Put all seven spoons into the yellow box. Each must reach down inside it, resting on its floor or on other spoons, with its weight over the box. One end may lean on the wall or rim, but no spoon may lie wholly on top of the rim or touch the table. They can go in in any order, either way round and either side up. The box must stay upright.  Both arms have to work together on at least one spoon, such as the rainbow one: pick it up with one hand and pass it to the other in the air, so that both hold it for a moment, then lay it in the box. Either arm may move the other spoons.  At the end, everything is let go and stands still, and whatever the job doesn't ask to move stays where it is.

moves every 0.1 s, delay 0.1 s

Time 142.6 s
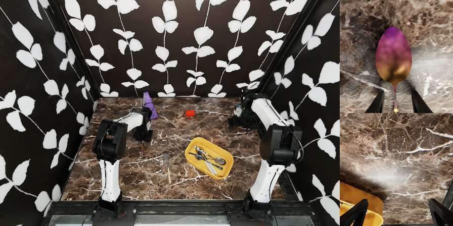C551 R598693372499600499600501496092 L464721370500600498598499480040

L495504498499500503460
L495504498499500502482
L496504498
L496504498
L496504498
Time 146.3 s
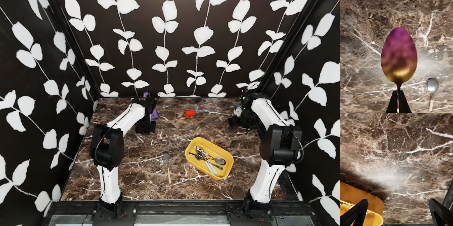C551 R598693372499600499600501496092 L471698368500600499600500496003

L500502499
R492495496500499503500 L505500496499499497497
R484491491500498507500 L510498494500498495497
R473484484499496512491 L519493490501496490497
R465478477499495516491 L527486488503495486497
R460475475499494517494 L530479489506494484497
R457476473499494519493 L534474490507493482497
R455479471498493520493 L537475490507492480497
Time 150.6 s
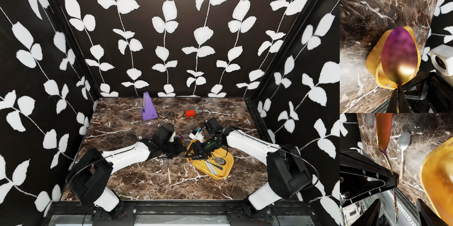C551 R526692333425563481562578512054 L523692342575564517562423517003

R498496499
R499497499
R499498499
hold
hold
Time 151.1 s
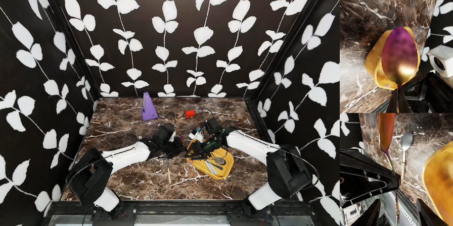C551 R525691333424562481561578512054 L523691342575564517562423517003

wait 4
R498502499
R496504499
R494505498
R494505500
R497504502
R499503503
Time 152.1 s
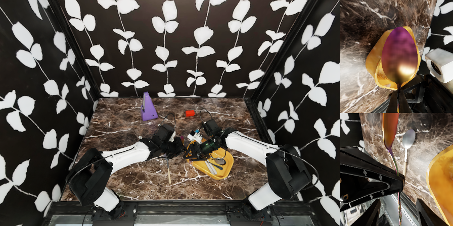C551 R523692331424561480560579513054 L523691342575564517562423517003

R500503503
R501504502
R501504502
R501504502
R501503502
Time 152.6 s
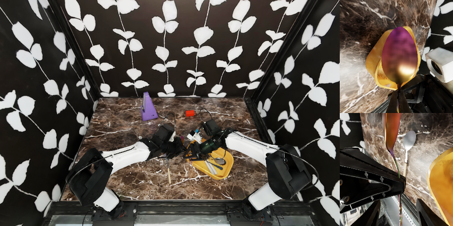C551 R523692332423561481560579513054 L523691342575564517562423517003

R501503501
R501503501
R501503501
R501503501
R501503501
R501503501
R500502501
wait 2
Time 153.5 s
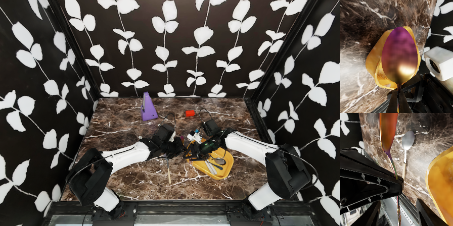C551 R523692332424562481561579512054 L523691342575564517562423517003

hold
hold
R500500500500500500460
R500500500500500500460
R500500500500500500466
R500500500500500500485
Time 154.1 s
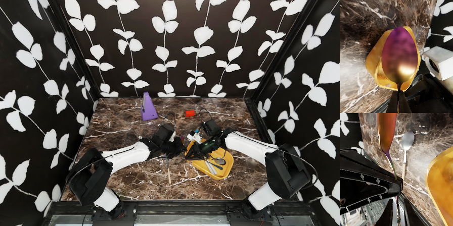C551 R523692332424562481561578513010 L523691342575564517562424517003

hold
hold
R500498500497502500500
R500498500497502500500
R500498500497502500498
R500498500497502500498
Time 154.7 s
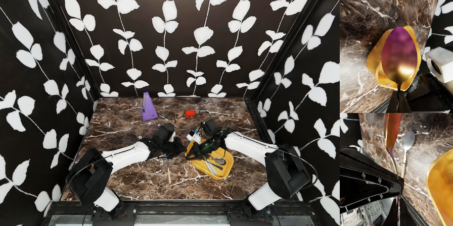C551 R523693332424562481560578516002 L523692341574565516562424518003

hold
hold
hold
hold
L501499501501500499523
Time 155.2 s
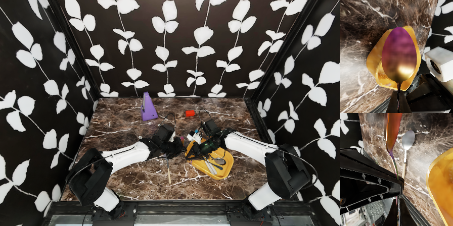C551 R523692332424562481561578514002 L523692341574565516562424518003

L500499501501500499523
L500500500501500500516
R499500500505496501499 L498503498
R498500500506495501499 L497505497
R498500500505495501499 L498505497
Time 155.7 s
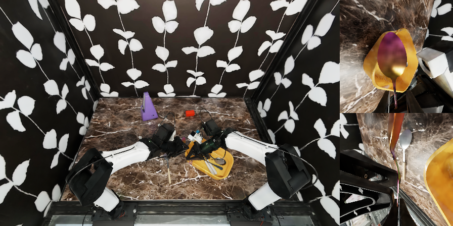C551 R523692332424562480562578507002 L523690343575563519561422516025

R499499500505496501499 L488497494
R499499501503498501499 L479489492
R503499501504498499499 L469479489
R506500501504498498499 L463474487
R508500502504498497499 L464480485497501501500
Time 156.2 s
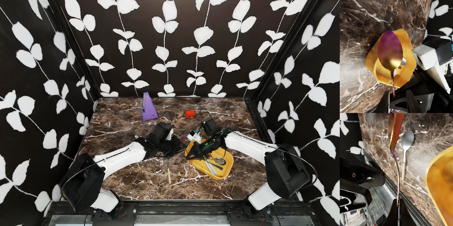C551 R523692332424562480561578513002 L519685342575563520561422515025

R518500504508495492499 L473495487494502504500
R529500506512493488499 L481506491492502507500
R538501507515490484499 L480510500489501513500
R543504504516488481499 L476506509489499517500
R546503502516486480499 L470505515488497521500
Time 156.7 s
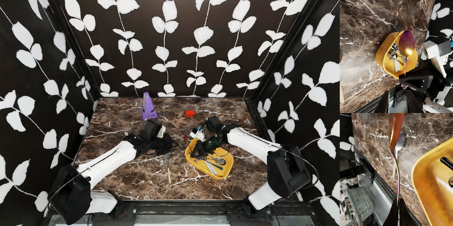C551 R530692335432571483567570527002 L509680342571568519565426518025

R548502501516485479499 L464510513487496525500
R549500502516484479499 L460515510485495527500
R549499502516483478499 L458518509484495529500
R547501501514483478499 L456517508485494529500
R546504501513482478499 L455516508485494529500
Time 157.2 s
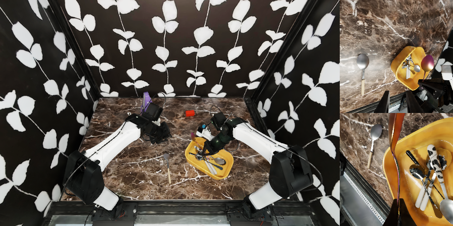C551 R546693338454588488573546551002 L500678353550585516580447528025

R543512501512482477499 L454514507485493530500
R540518502512482477499 L454513508486493530500
R538525502511482477499 L454512506486493530500
R536529501510483477499 L455511503487493528500
R527522501507488482499 L463510498489494522500
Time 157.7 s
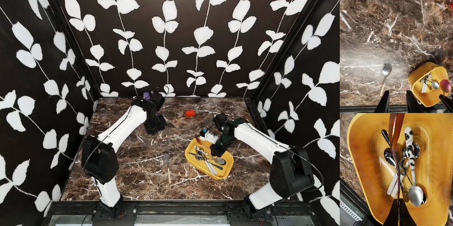C551 R559699339479598493567520572002 L489680362521597510589476538025

R520520503506491486499 L471508493490496517500
R515520503505493489499 L477507491491497513500
R514523500503494490499 L481506492492497510500
R513522498502496491499 L483507493493497508500
R510519499501497492499 L485507493493497507500
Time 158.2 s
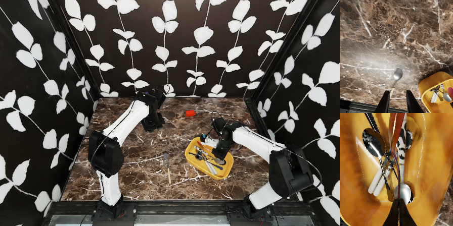C551 R565706340494600498559506580002 L483680364507599507591490541025

R508516499501498494499 L487506494494497506500
R506515498500499495499 L489506494494498506500
R506515496500499496499 L489506493494498505500
R506515495499500496499 L490506493494498505500
R506514495499500497499 L490506493494498505500
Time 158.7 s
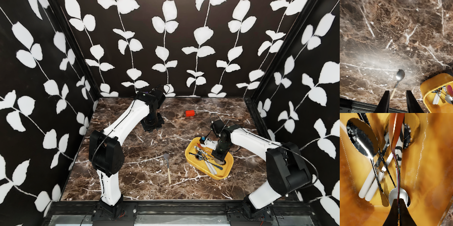C551 R566710341497600499557502582002 L482680364505600506591493542025

R505511495499501497499 L491506494495498504500
R505508494499501497499 L494504496497498503500
R505506494499501497499 L496501497
R505506494499501497499 L499500498
R505506493498501497499
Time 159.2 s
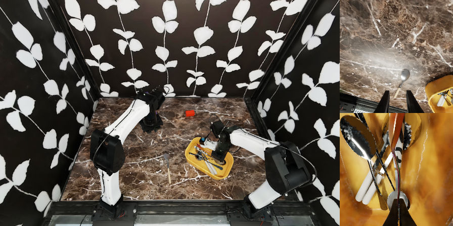C551 R566712342497600500556501583002 L479681362501600502590498543025

R505506493498501497499
R504505494498501497499
R503503496
R502502497
R501501498
